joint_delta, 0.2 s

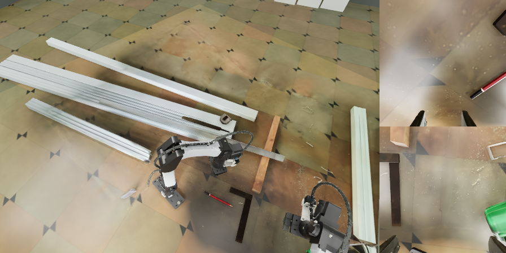R joints 14 73 83 -81 -3 -10, 241 -229 238, 30 13 -95, 43 -91 1, 92. L joints -27 91 71 -72 1 1, 234 175 105, -5 1 -100, -48 -88 2, 38. Camera -164 -40 1095, 41 42 -81, 72 -70 0

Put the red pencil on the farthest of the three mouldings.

R443494530506504523501 L438486473527494578499
